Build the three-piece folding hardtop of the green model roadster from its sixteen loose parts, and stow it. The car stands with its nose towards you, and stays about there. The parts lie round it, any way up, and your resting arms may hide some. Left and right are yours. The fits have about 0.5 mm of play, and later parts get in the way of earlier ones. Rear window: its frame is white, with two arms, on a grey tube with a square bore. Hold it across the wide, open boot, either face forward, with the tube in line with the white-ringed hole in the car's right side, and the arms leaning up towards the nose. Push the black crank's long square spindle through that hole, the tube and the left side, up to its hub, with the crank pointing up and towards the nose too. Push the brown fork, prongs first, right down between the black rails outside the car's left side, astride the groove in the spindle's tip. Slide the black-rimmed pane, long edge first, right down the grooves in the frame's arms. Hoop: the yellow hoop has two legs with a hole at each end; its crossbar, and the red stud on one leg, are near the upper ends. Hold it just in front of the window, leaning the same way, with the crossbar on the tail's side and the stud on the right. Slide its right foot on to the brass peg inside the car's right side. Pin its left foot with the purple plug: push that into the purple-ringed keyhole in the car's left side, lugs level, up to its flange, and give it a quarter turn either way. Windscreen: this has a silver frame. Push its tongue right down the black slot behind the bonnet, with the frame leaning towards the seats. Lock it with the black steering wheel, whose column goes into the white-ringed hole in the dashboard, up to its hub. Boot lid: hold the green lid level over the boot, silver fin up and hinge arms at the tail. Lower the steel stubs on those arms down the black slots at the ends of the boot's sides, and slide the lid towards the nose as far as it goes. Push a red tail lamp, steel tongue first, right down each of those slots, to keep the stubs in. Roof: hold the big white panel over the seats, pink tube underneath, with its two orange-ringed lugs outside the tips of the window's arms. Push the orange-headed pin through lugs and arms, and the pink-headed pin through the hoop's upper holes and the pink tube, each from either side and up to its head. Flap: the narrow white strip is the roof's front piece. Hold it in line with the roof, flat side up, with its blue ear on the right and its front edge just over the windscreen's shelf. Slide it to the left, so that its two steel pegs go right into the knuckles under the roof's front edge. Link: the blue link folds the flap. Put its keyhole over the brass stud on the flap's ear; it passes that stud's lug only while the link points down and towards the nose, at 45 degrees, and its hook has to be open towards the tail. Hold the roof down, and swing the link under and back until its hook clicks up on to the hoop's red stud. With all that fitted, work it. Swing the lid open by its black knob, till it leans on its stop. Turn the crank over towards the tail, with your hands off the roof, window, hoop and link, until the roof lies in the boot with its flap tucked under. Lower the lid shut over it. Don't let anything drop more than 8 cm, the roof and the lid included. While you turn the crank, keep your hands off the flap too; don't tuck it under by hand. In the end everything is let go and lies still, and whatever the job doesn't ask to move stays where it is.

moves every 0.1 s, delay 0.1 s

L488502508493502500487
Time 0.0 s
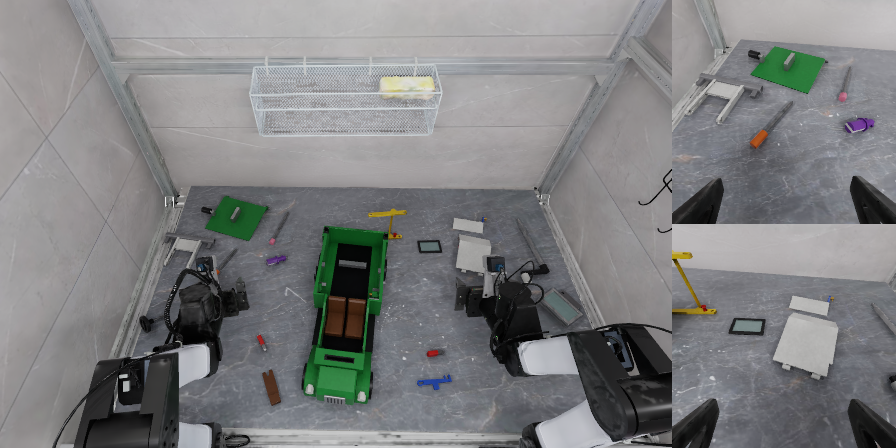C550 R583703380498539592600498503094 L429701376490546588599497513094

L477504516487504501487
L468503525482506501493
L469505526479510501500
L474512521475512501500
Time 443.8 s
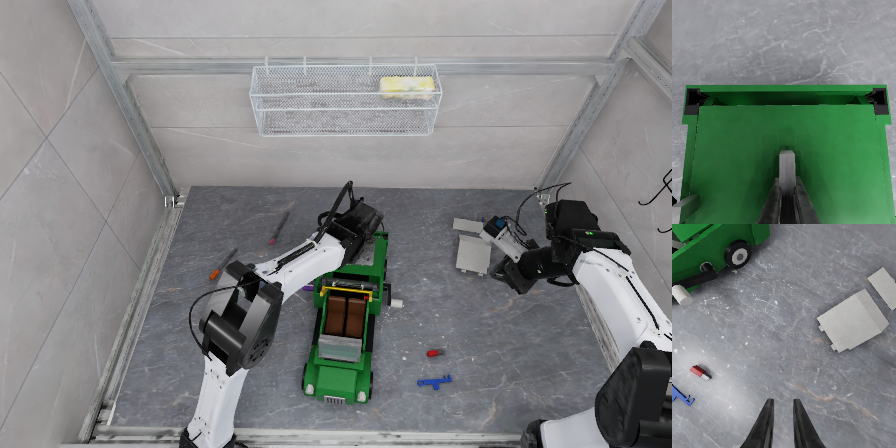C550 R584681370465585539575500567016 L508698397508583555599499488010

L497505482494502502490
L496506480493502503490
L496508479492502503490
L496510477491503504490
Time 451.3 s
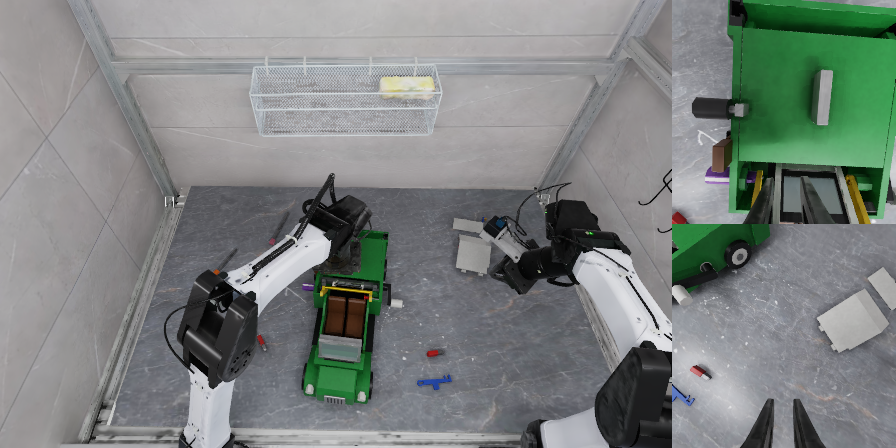C550 R584681370465585539575500567016 L496691379505596529600496499021

L463471484488488494500
L464474483488489494500
L465478483488489494500
L464481483487489494500
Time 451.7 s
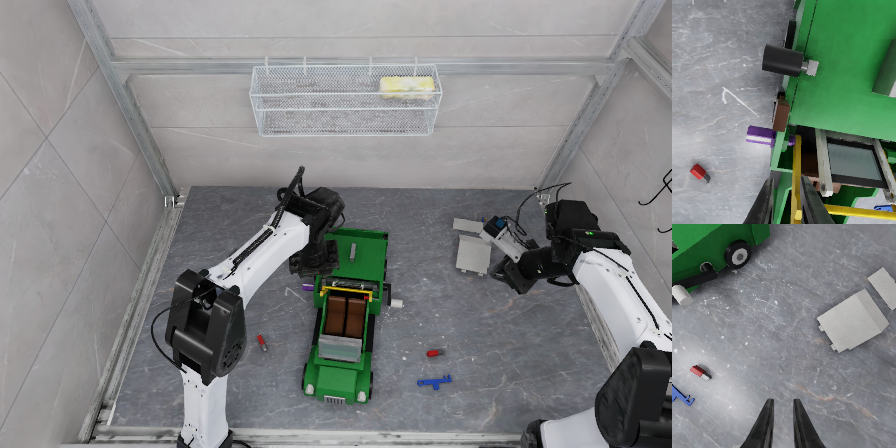C550 R584681370465585539575500567016 L485690372506600508599493513021

L464485483487489494500
L464489482487490494500
L465495481487490495500
L465501478486491496500
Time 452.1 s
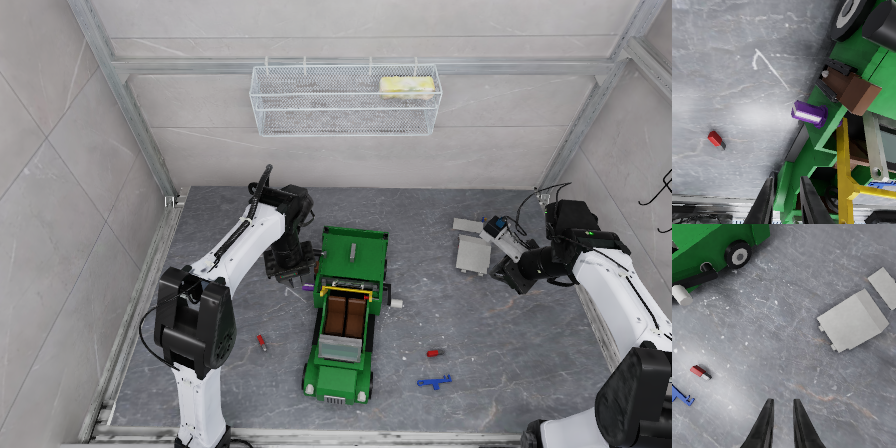C550 R584681370465585539575500567016 L473691366511599489596492529021

L465505478486492496500
L465507479486493496500
L475503487491496497500
L476507488491497497500
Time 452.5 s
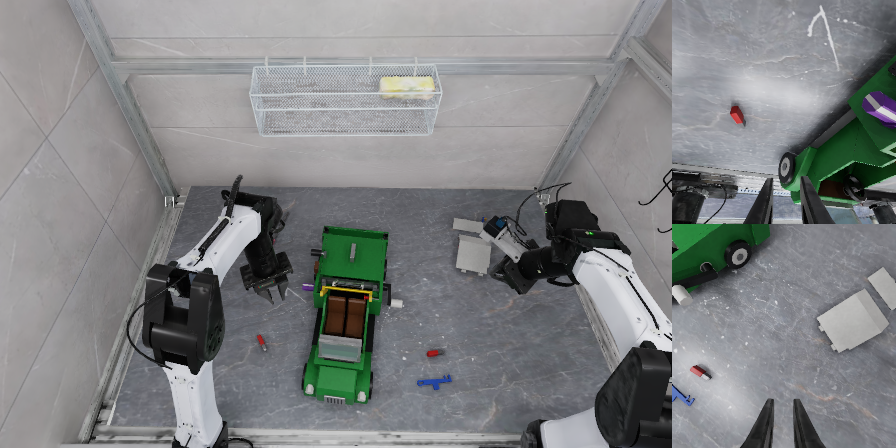C550 R584681370465585539575500567016 L463695359518594472591495542021

L477511489491498497500
L477515487490498498500
L477515489491498499500
L482512492494499499500
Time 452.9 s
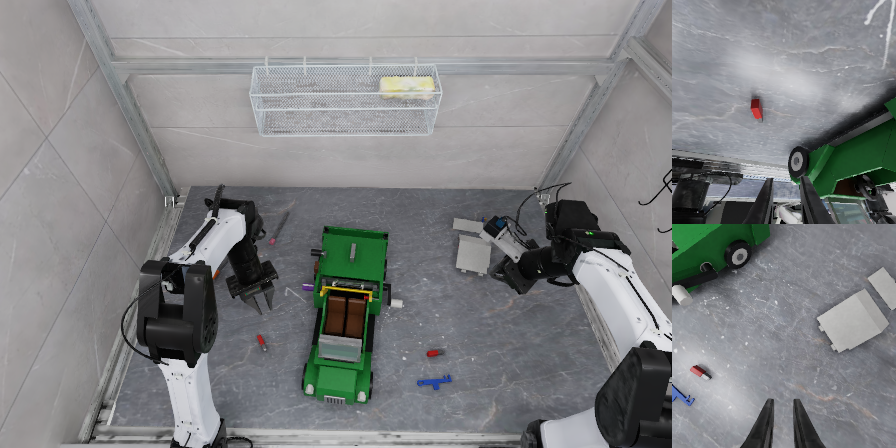C550 R584681370465585539575500567016 L457699355523590463588498548021

L485509494495500499500
L486507496496501499500
L488505498
L490504497499502500500
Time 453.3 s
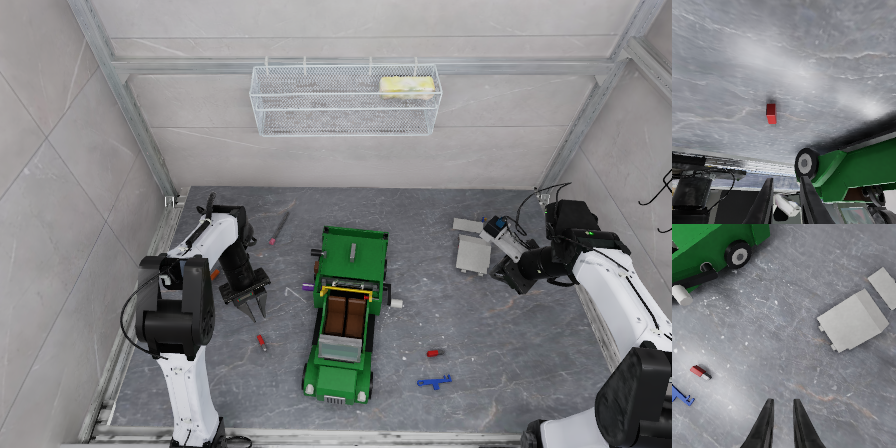C550 R584681370465585539575500567016 L454703353526587458586499551021

L491504497499502500500
L490505498
L490506499499501501500
L490506500
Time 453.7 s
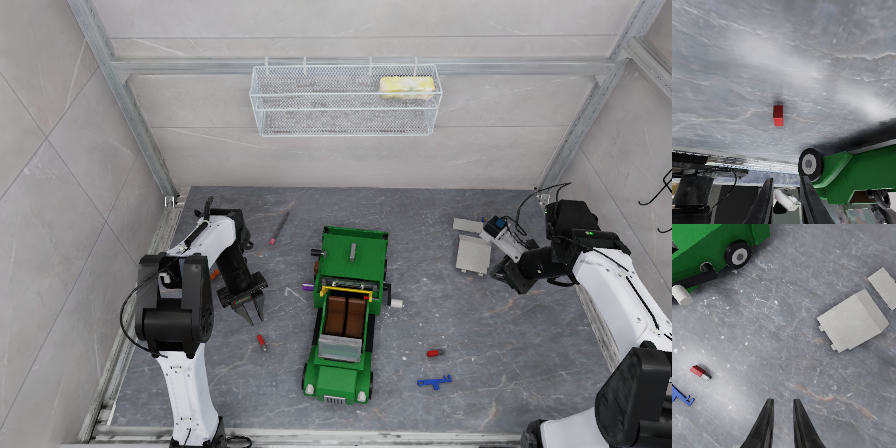C550 R584681370465585539575500567016 L453704351527585455586500551021

L491504502
L492502503
L493501504503502501500
L493501504503502501500
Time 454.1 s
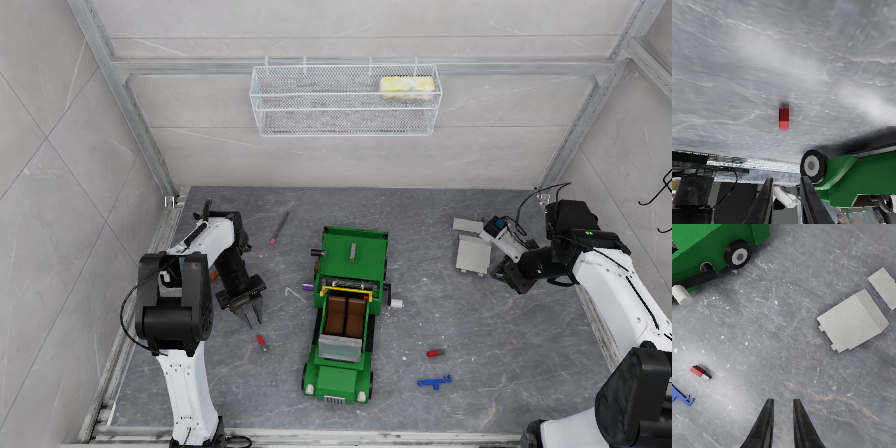C550 R584681370465585539575500567016 L452705351527585454585501552021

L493500503502503501500
L493500503502503501500
L494500503502503501500
L494499504503502501500
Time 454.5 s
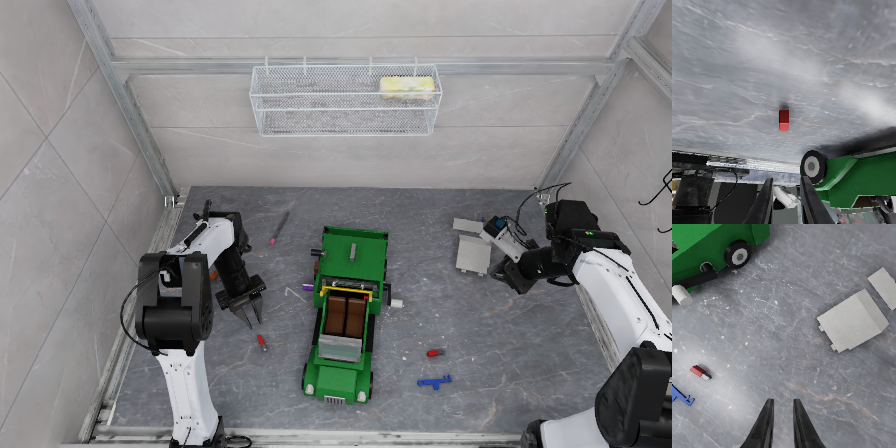C550 R584681370465585539575500567016 L452706351527584454585501552021

L494499504503502501500
L493499504503502501500
L493499504503503501500
L493499503503503501500
L494499504503503501500
L494499503503502501500
L494499503503502501500
L493499504503502501500
L493498504503502501500
L493498504503502501500
L494498504503503501500
L494498504503503501500
L494498504503503501500
L494498504503503501500
L494498504503503502500
L494498504503502502500
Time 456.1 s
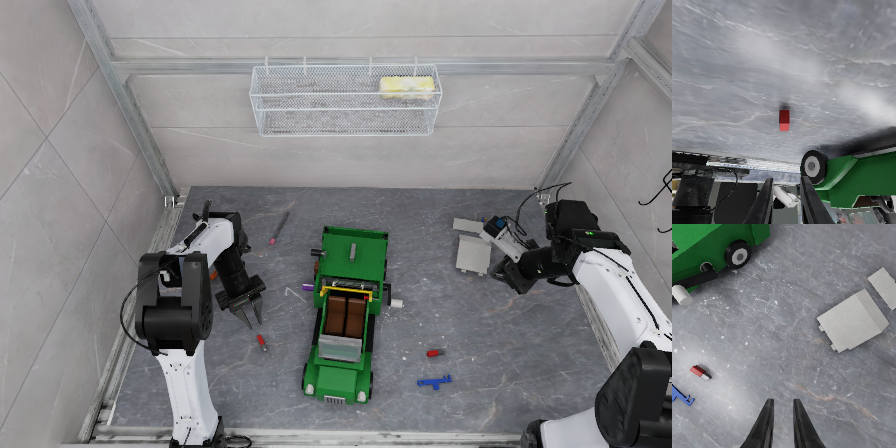C550 R584681370465585539575500567016 L452706350528584454586500552021

L494498504503502502500
L494498504503502502500
L494498504503502502500
L494498504503502502500
L494498504503502502500
L494498504503502502500
L495498504502502501500
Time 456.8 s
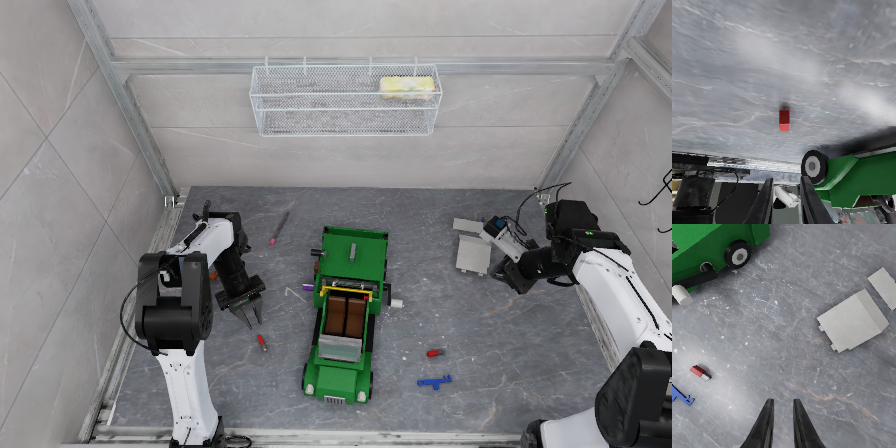C550 R584681370465585539575500567016 L452706350527584454586500551021

L497498504
L498498504
L498498503
L498498502
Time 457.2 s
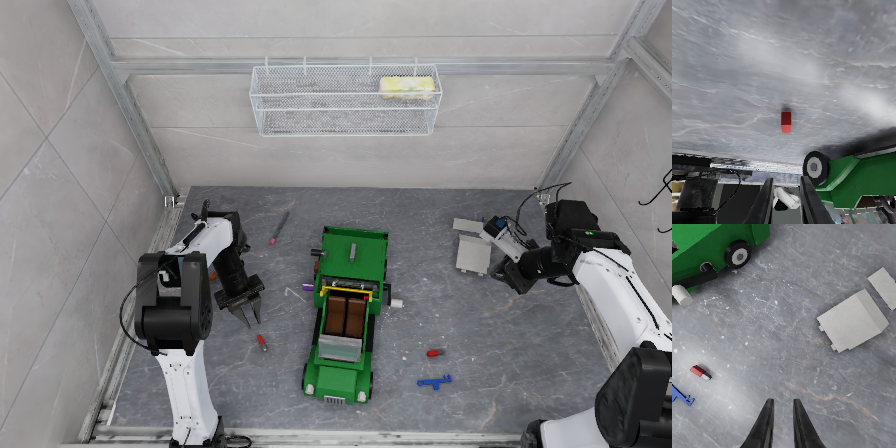C550 R584681370465585539575500567016 L451706351527585454586500550021

L498498502
L498498502
L498498502
L498498502
L498499502
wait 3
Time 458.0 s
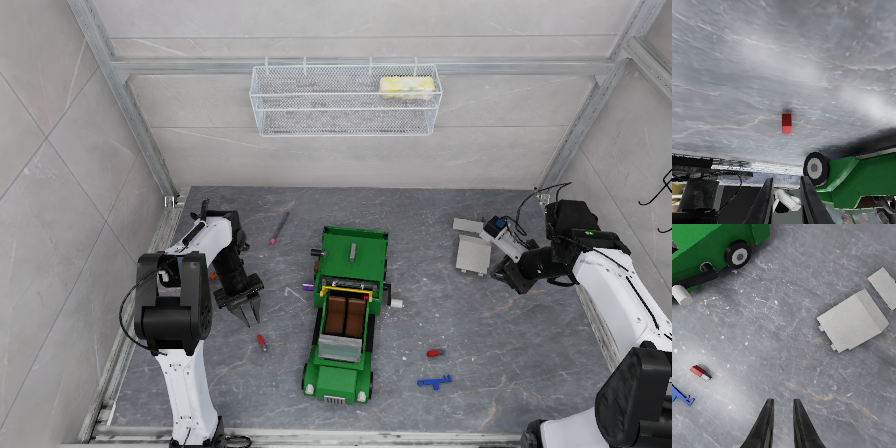C550 R584681370465585539575500567016 L451706352526585455587500550021

hold
L502508498500500500514
L503517497500500500514
L504525495500500500508
L505529493
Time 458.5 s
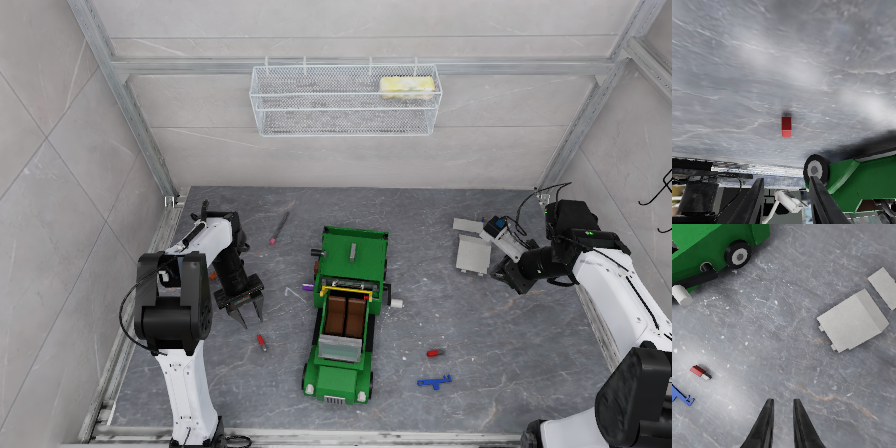C550 R584681370465585539575500567016 L451708351526586455587500550035

L505525496
L504523497
L504520498
L504519496
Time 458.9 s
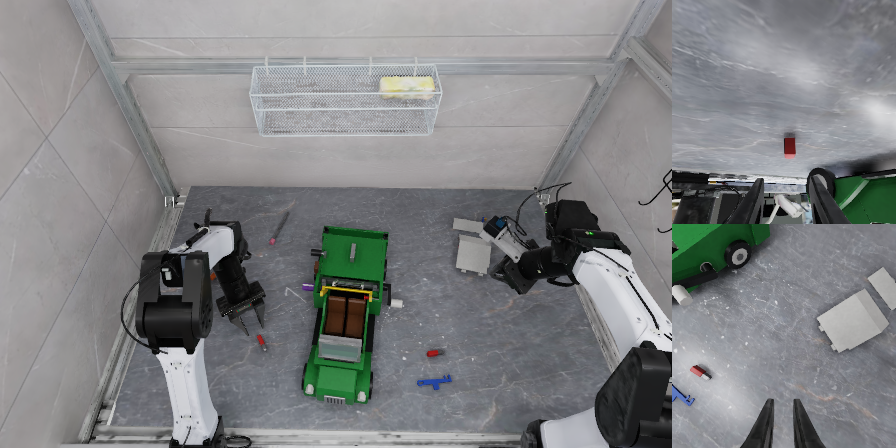C550 R584681370465585539575500567016 L451714350526586456587499550035

L504515496
L504514496
L505514495
L505516494
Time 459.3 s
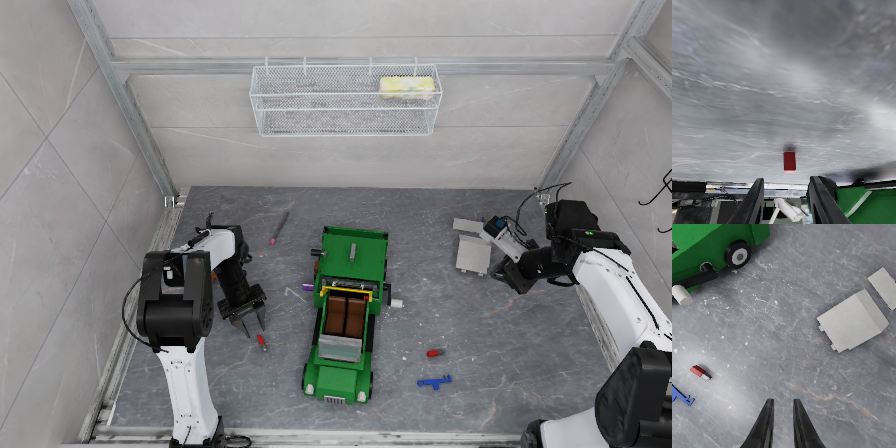C550 R584681370465585539575500567016 L451716351526586457587499550035

L505517493
L505514494
L505510495
L505507495
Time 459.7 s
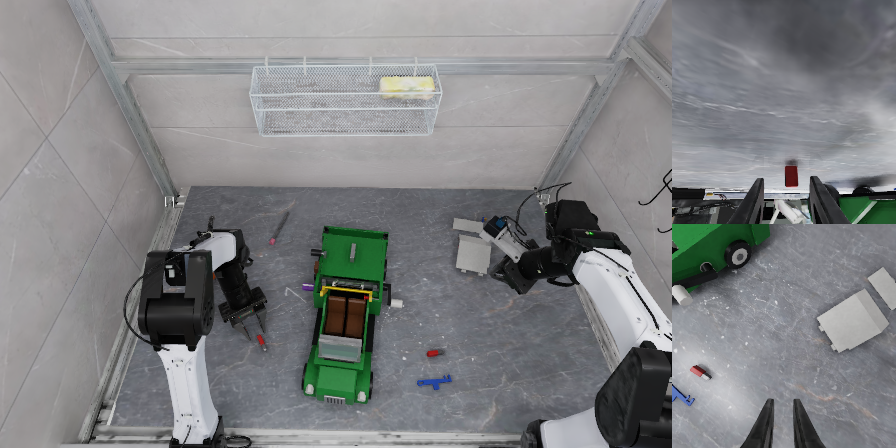C550 R584681370465585539575500567016 L451719350526586457587499550035

L505506494
L504506494
L504506494
L505506494
L504506494
L505506494
L504506494
L504506494
L504506494
L505506494
L505506494
L504506494
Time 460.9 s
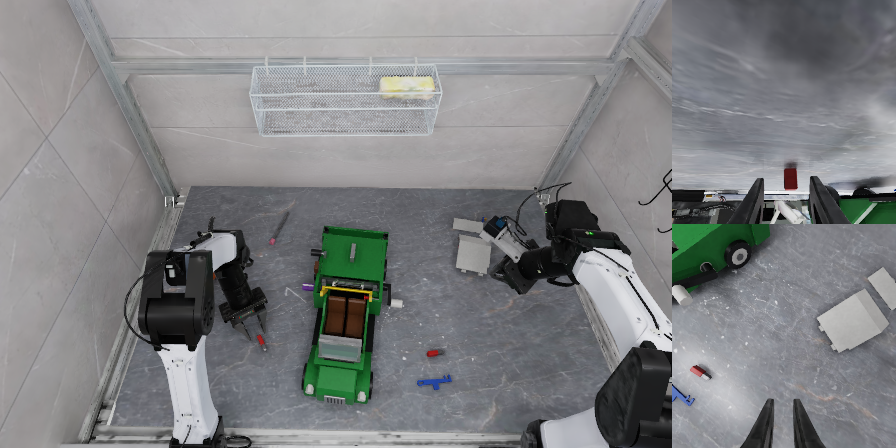C550 R584681370465585539575500567016 L451719350526586457587499550035

L503505495
L503505495
L503504496
L503504496
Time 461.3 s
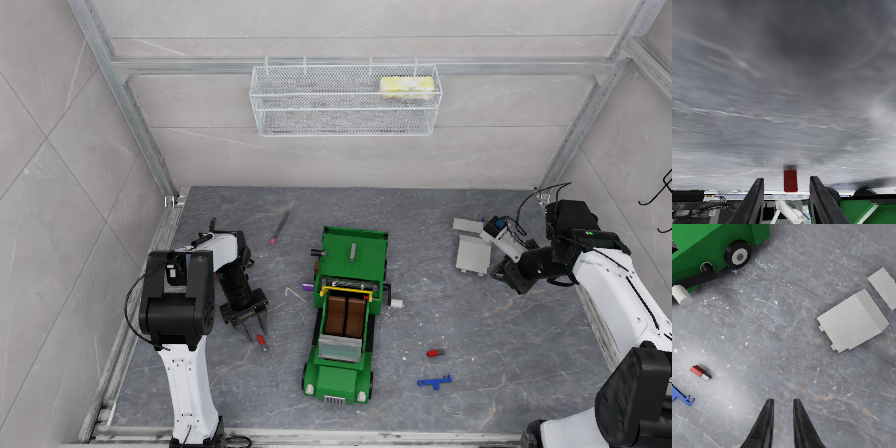C550 R584681370465585539575500567016 L452720350526586456587499550035

L503504496
L503504496
L503504496
L503503496
L502502498
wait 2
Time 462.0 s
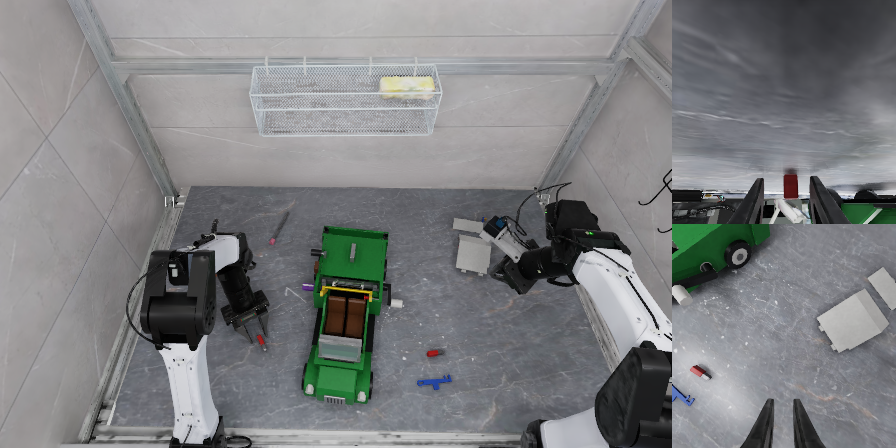C550 R584681370465585539575500567016 L452720349526586455587500550035

L500500500500499500465
L500500500500499500465
L501500500500499500485
L500500500500499500491
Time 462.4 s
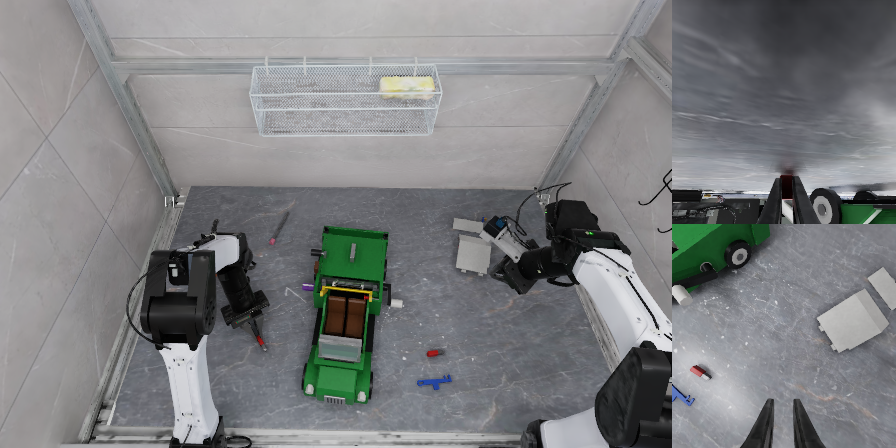C550 R584681370465585539575500567016 L452720349526586455587500550009

L500500500500500500491
L501500500501500499491
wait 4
R488500509502499502540 L500493500
R476501518504498504540 L500485500
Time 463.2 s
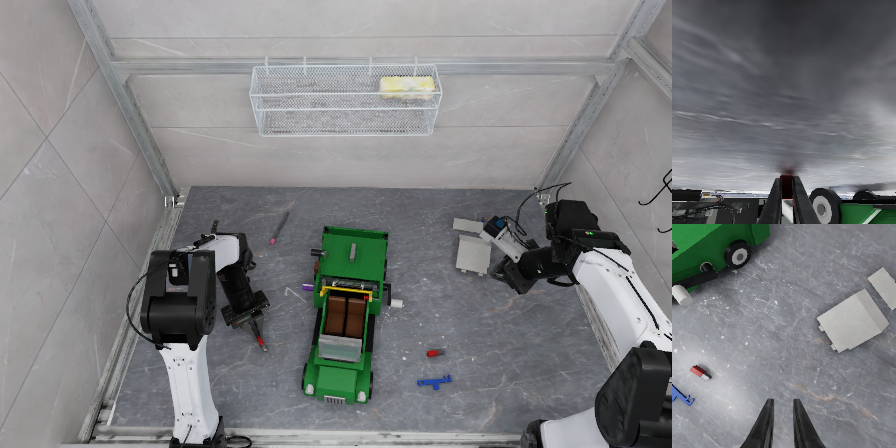C550 R584681370465585539575500566035 L452720349526585455586500550009

R466501527505498506540 L500478500
R471502524504498505536 L500478500
R472500526505499506526 L500471501
R470496530507500507508 L500467503
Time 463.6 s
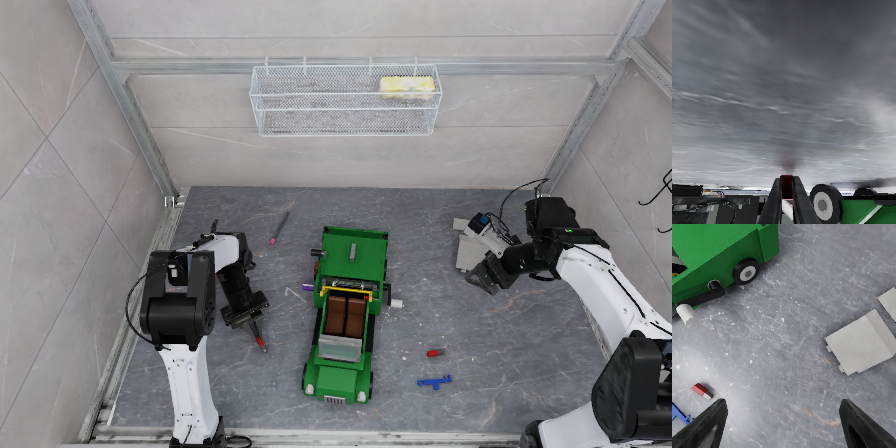C550 R576683375461583540573501569090 L452719348526585454586501550009

R463494535508499508500 L500463503
R471493529507499507500 L500468502
R471493530508499507500 L501469507505503501491
R469492532508500507500 L502468513508505502491
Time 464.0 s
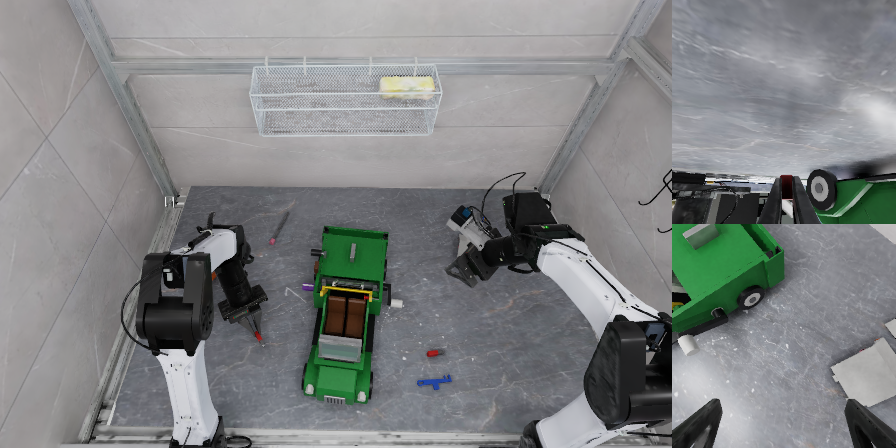C550 R567684382457579543571501570090 L452713349526585455586501550009

R461492536509498508500 L503465520513507502491
R470493529507499507500 L501469516511506502491
R471493529508499507500 L500473516512507503491
R469492531508499507500 L500477518512508503491
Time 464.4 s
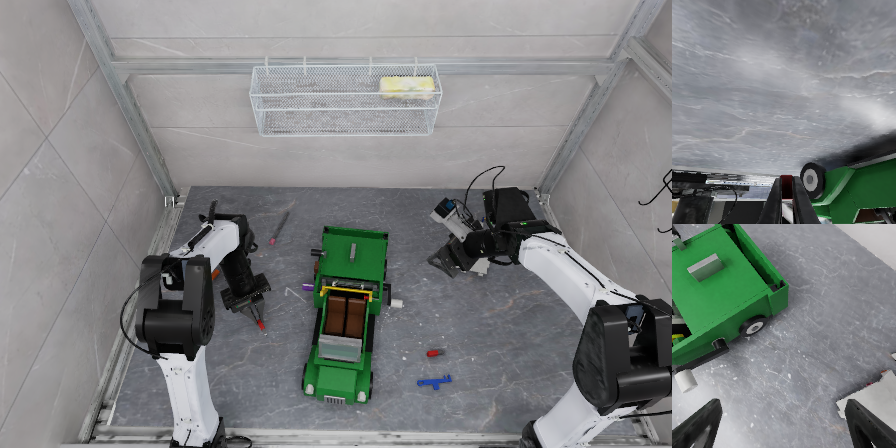C550 R558685389452575545570502571090 L454707354523590462588497547009

R460491536509498508500 L501477523515510503491
R468492529508498507500 L500479519513508502491
R469493528508499507500 L500479522515508503491
R468491530508499508500 L501479526517508503491
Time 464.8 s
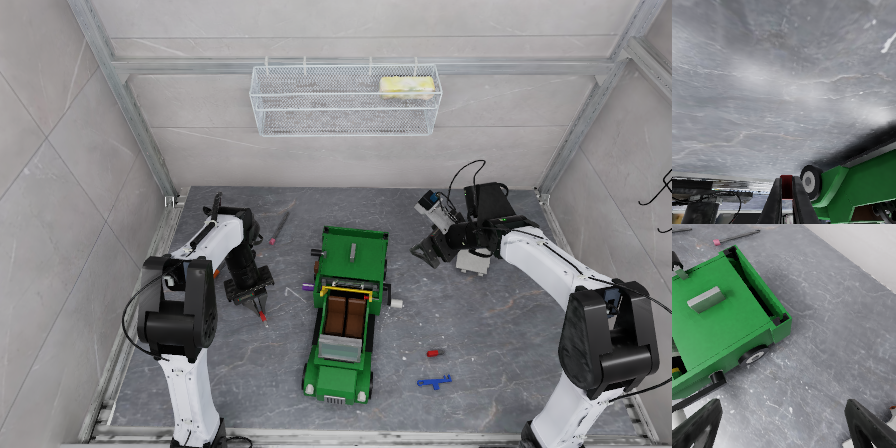C550 R549685397448571548569502573090 L455705358519593467591496540009

R461491536509498509500 L504477533520509503491
R469493528508498507500 L503478528517508502491
R469493527508499507500 L504476533520509503491
R467491529508499507500 L506475539523510504491
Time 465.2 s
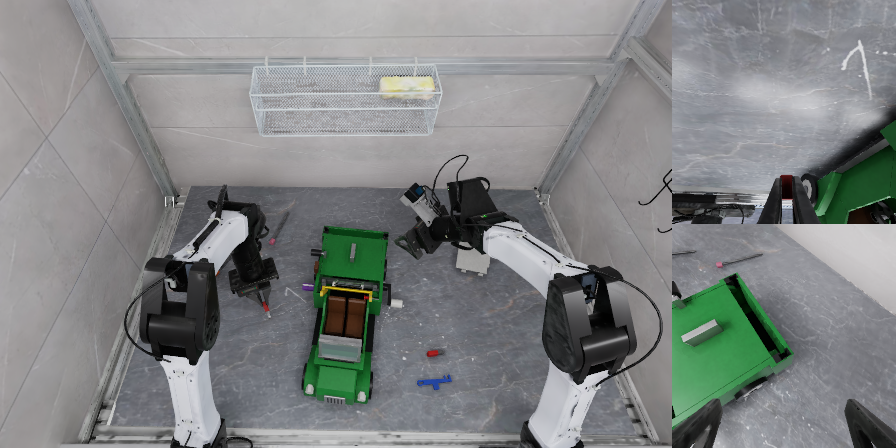C550 R540686404443566550567502574090 L456703364515596476594494533009

R466490531508498507500 L510472548528512505491
R468492528508498507500 L513469553530513505491
R480494518506499505500 L514468555532512504491
R488493511504500504500 L515467556532512504491
